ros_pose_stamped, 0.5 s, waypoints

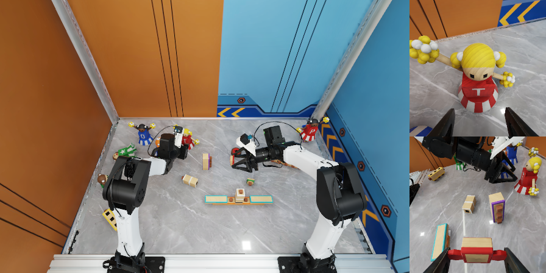R 367 -66 142, 5 90 -43, 97 -15 -20, 63. L 514 173 67, 81 -28 -51, -33 -94 0, 59. Camera -122 63 883, 64 0 -77, 0 -100 0
right_pose: {position: {x: 0.3673, y: -0.0656, z: 0.1425}, orientation: {x: -0.677, y: -0.509, z: -0.345, w: 0.405}}
right_gripper: {position: 0.0627}
left_pose: {position: {x: 0.5139, y: 0.1732, z: 0.0671}, orientation: {x: 0.856, y: -0.145, z: 0.488, w: 0.083}}
left_gripper: {position: 0.0587}

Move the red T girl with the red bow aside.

right_pose: {position: {x: 0.4096, y: -0.0364, z: 0.1225}, orientation: {x: -0.567, y: -0.561, z: -0.429, w: 0.423}}
right_gripper: {position: 0.0221}
left_pose: {position: {x: 0.5144, y: 0.1731, z: 0.0662}, orientation: {x: 0.856, y: -0.145, z: 0.489, w: 0.083}}
left_gripper: {position: 0.0580}
